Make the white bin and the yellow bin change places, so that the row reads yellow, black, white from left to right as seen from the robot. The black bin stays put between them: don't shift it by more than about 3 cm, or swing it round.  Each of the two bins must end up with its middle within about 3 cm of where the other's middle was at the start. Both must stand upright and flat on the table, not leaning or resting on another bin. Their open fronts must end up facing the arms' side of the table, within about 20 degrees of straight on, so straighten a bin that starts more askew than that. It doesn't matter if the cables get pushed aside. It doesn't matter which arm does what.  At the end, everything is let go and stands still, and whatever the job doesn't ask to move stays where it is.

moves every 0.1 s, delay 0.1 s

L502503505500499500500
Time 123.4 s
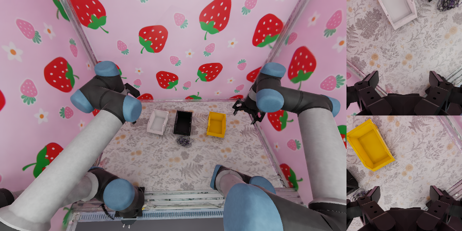C550 R595647369500600499577499436085 L445643365502600501575499434085

L507510519500496500500
L514522538499491500500
L520536555499487501500
L524549565499483501500
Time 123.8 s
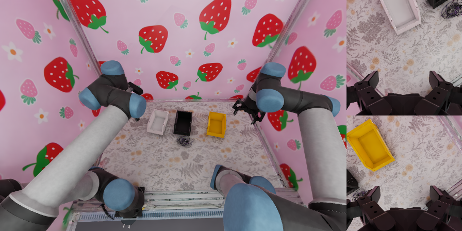C550 R595647369500600499577499436085 L448648374502600501579499439085

L525561570499481501500
L524571569499480501500
L520578564499481501500
L516578554499482501500
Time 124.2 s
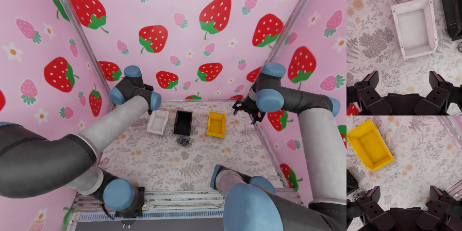C550 R595647369500600499577499436085 L456670399501600501591499459085

L512572543499484501500
L508559531499487501500
L504539518499492501500
L500518507499497500500
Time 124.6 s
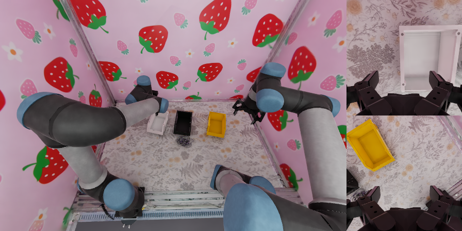C550 R595647369500600499577499436085 L461694414500600500597500477085

L499505501
hold
hold
hold
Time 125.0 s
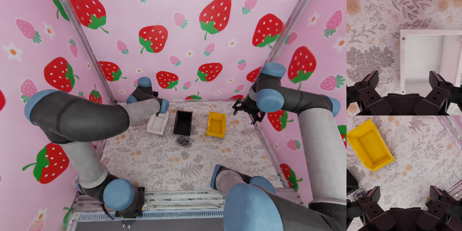C550 R595647369500600499577499436085 L461697415500600500598500478085

R501504506500498500500
R504517521500494500500
R507535541500488500500
R508555556500483500500
R505570562500480500500
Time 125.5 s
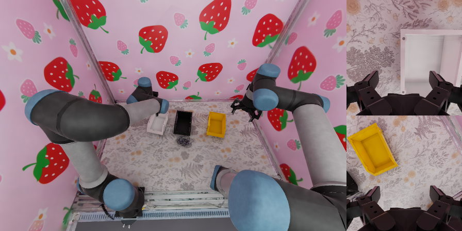C550 R596654379500600500583500444085 L461697415500600500598500478085

R501581561500478500500
R496585553500478500500
R493581541499480501500
R492567528499484501500
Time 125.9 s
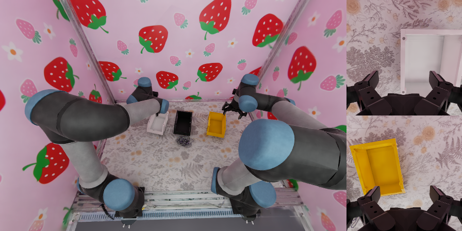C550 R596682401500600501595500468085 L461697415500600500598500478085

R493544515499490500500
R496521505500495500500
R498507499
R499503498
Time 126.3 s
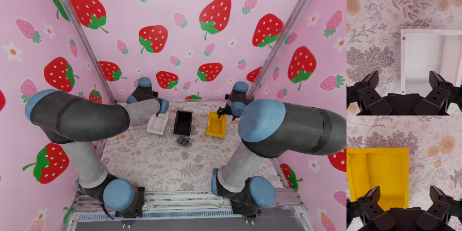C550 R594696407500600501598500479085 L461697415500600500598500478085

R499502498
R499502498
R499502498
hold
hold
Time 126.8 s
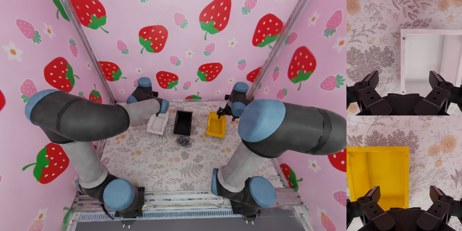C550 R594697406500600500598500479085 L461697415500600500598500478085

hold
hold
R500506499500500500460 L500505499500500500460
R500512498500500500460 L500510499500500500460
R500516497499500500460 L500513498501501500460
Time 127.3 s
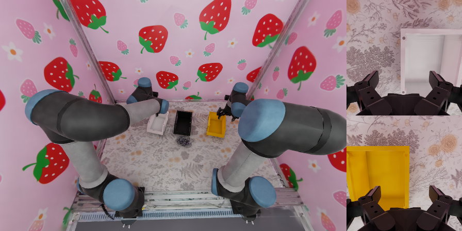C550 R594698406500600500598500479075 L461698415500600500598500478078

R500516497499500500465 L500513499501501500461
R500511498500500500480 L501509499500501500476
R500511499500500500490 L501510500500500500487
R500513500 L501512500500500500495
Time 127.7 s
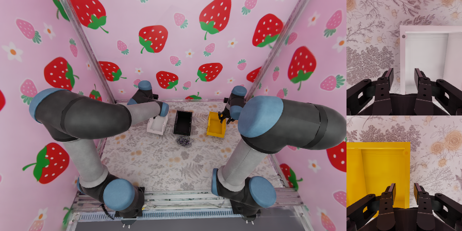C550 R594703405500600500598500480032 L460702414500600500597500478034

R500515500 L501514501
R500511499 L501511501
R500508500 L501508501
R500503500500500500469 L501503500500500500468
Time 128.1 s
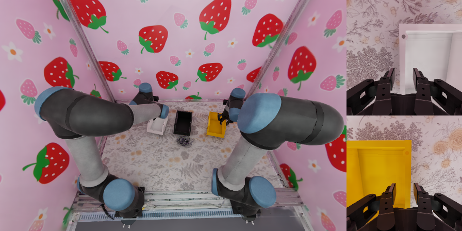C550 R594707405500600499598500480031 L460707414500600500597500478032

R501501500500500500468 L501500500500500500468
R501499500500500500470 L501498500501500500468
R501499500500500500486 L501498501501501500482
L501497501
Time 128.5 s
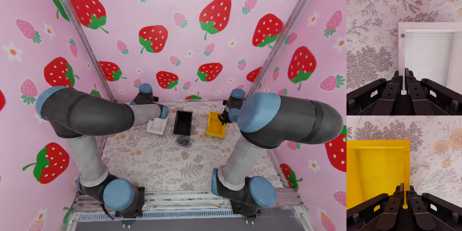C550 R594708405500600499598500480002 L460707414500600500597500478003

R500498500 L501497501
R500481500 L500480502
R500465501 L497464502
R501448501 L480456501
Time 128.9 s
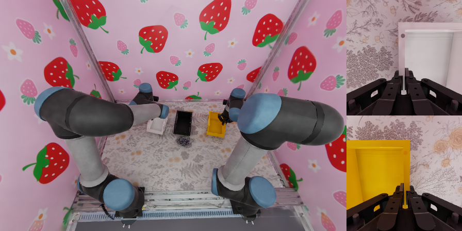C550 R594705404500600499598500480003 L460704414500600500597500477003

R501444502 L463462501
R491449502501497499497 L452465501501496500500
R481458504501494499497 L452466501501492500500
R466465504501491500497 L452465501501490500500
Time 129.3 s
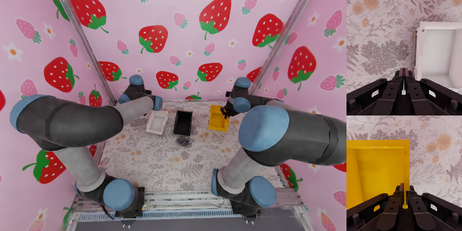C550 R592687405500600499598500482003 L447691414500600500598500480001

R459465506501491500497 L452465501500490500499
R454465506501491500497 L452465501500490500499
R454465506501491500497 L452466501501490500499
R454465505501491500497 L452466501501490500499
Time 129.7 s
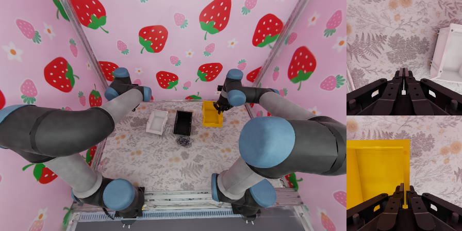C550 R577675406500600499600500493003 L430679413499600499600500493001

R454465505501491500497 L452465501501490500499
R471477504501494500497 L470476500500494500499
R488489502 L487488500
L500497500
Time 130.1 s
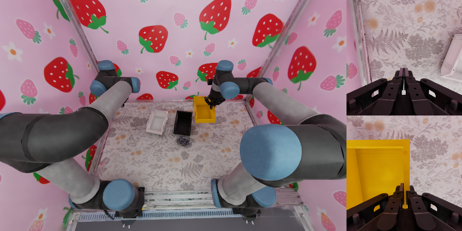C550 R564665407500600500600500503003 L416670413500600499600501503001

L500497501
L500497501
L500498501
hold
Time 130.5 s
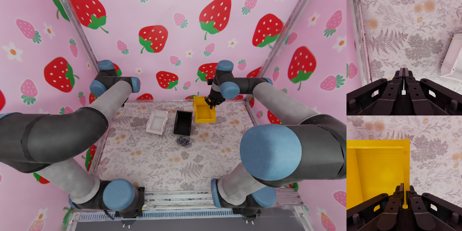C550 R564665407500600500600500503003 L416669413500600499600500503001

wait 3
L513508503500502500499
L545529509500508500499
L585554511500514500499
L609570504500519500499
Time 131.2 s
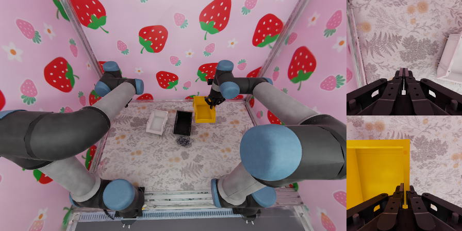C550 R564665407500600500600500503003 L425675416500600500600500497001

L605567494499518500499
L574549489499513500499
L535525492499506500499
L509510496
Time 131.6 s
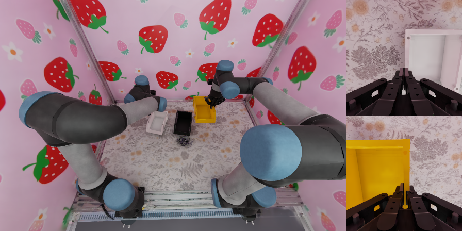C550 R564665407500600500600500503003 L458694415500600500597500477001

L500504498
L500504498
L500504498
L500504498
L500503499
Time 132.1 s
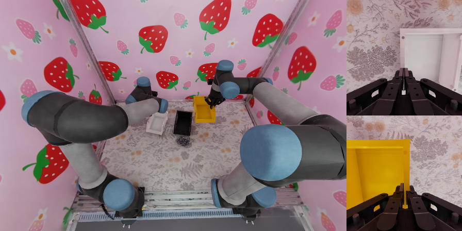C550 R564665407500600500600500503003 L459695415500600500597500477001

hold
hold
hold
hold
L500502500500500500531
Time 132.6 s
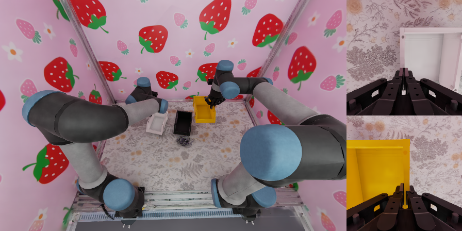C550 R564665407500600500600500503003 L459696415500600500597500477001

L500503500500500500531
L500504500500500500531
L500504500500500500520
L500504499500500500508
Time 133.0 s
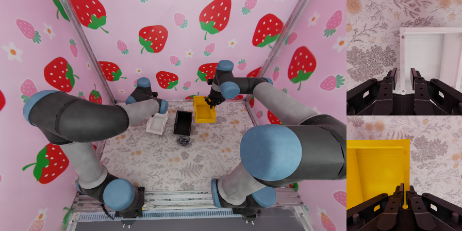C550 R564665407500600500600500503003 L459697415500600500597500477028

L500504499
L500507500
L500509500
L500510500
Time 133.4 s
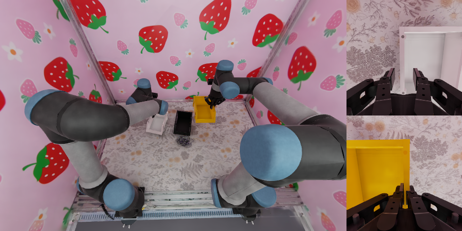C550 R564665407500600500600500503003 L459699415500600500597500477032

L500509500
L500508500
L500505500
L500505500
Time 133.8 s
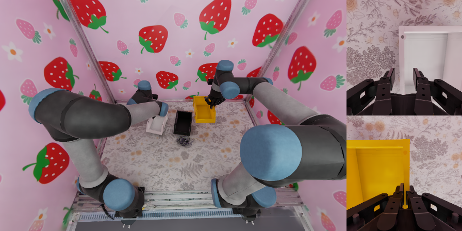C550 R564665407500600500600500503003 L459702415500600500597500477032

L500505500
L500506500
L500505500
L500505500
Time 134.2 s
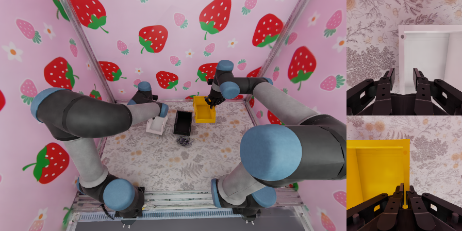C550 R564665407500600500600500503003 L459704415500600500597500477032

L500504500
L500504500
L500503500
L500503500
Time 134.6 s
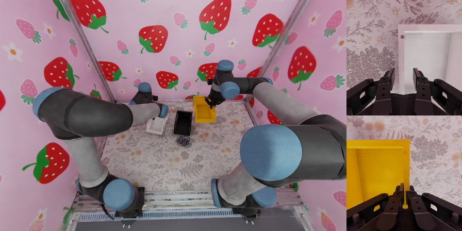C550 R564665407500600500600500503003 L459706415500600500597500477032

L500503500
L500503500
L500502500
L500502500
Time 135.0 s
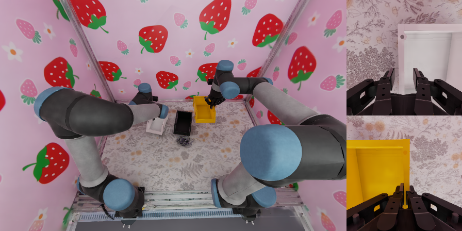C550 R564665407500600500600500503003 L459707415500600500597500477032

L500503500
L500503500
L500503500
L500501500500500500468
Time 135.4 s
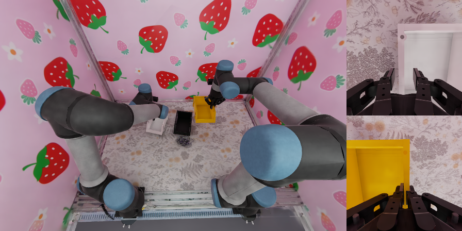C550 R564665407500600500600500503003 L459708415500600500597500477032

L500500500500500500468
L500499500500500500468
L500499500500500500482
L500498500
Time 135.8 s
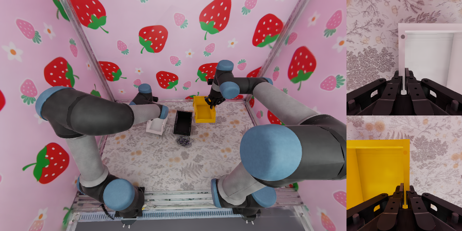C550 R564665407500600500600500503003 L459708415500600500597500477003

L500498500
L500498500
L500498501
L500498501
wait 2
L498482501
L496466500
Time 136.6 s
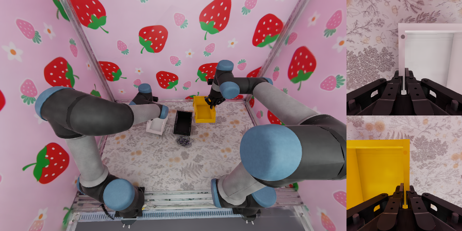C550 R564665407500600500600500503003 L459707414500600500597500477003

L479459500
L463464500
L451468501500496500497
L452467500500492500497
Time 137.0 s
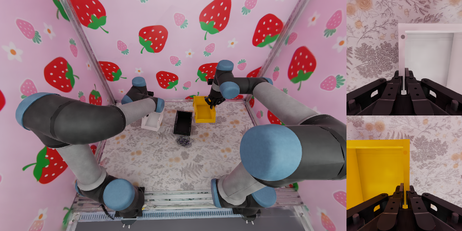C550 R564665407500600500600500503003 L450694414500600500597500477003

L452468500500490500497
L452468500500490500497
L451468501500490500497
L452467500500489500497
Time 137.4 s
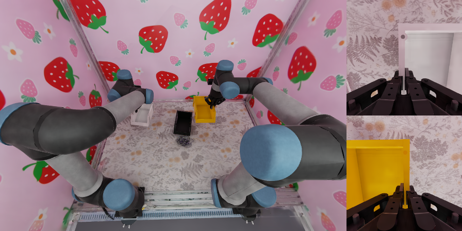C550 R564665407500600500600500503003 L433682414500600499599500489003

L452467500500489500497
L452468500501490500497
L469480500501494500497
L487491500
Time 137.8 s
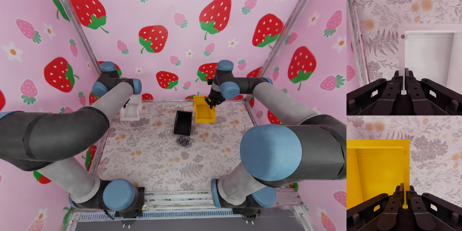C550 R564665407500600500600500503003 L416671413500600500600500502003

hold
hold
R491501504
R467504514
R432510525
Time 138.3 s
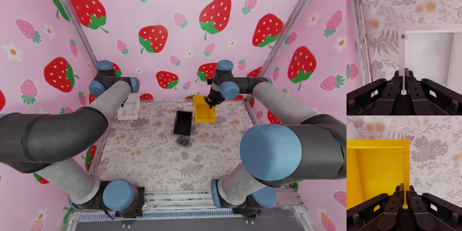C550 R562665408500600500600500503003 L414670413500600500600500503003

R398519530
R373528524
R361535512
R364538497
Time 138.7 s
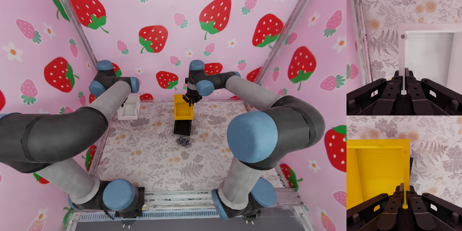C550 R525672416500600500600500503003 L414670413500600500600500503003

R385535488
R424526486
R465513492
R491505497
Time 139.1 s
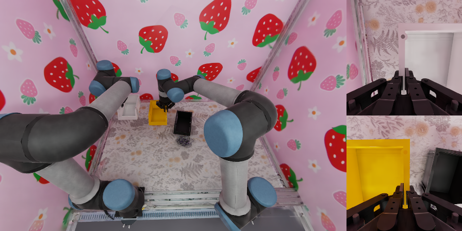C550 R488682413500600500600500503003 L414670413500600500600500503003

R499503499
R499503499
R499503499
R499502499
hold
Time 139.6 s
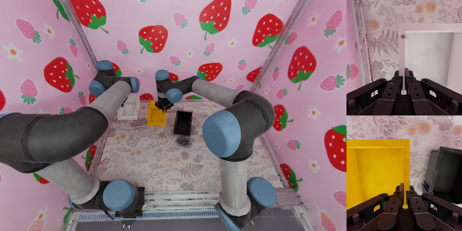C550 R487683412500600500600500503003 L414670413500600500600500503003

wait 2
R500507500
R500513500
R500517500
R501517500
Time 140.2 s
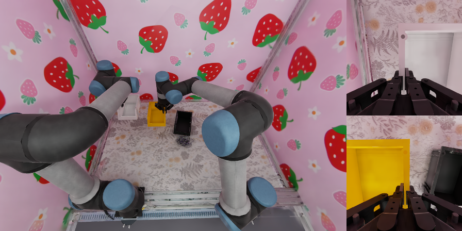C550 R486685412500600500600500503003 L414670413500600500600500503003

R501517499
R501518499
R501518499
R501515499
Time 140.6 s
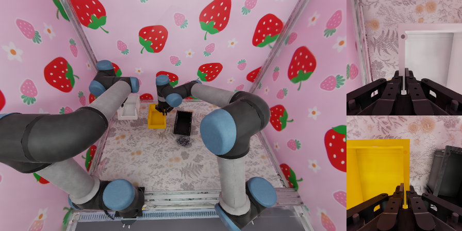C550 R486691412500600500600500503003 L414670413500600500600500503003

R501515499
R501516499
R500518499
R501518499
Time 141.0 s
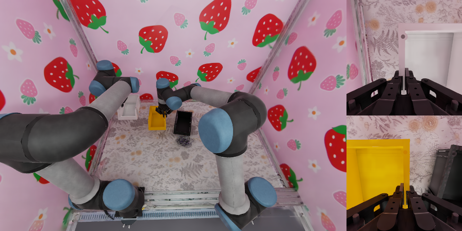C550 R486697412500600500600500503003 L414670413500600500600500503003

R501518499
R501518499
R501518500
R501516499
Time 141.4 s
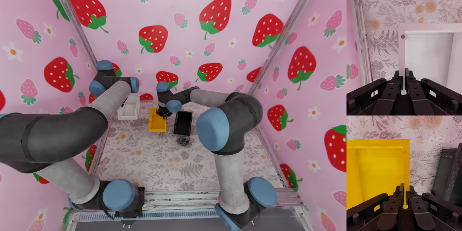C550 R486703412500600500600500503003 L414670413500600500600500503003

R501513499
R501510499
R501508499
R501507499
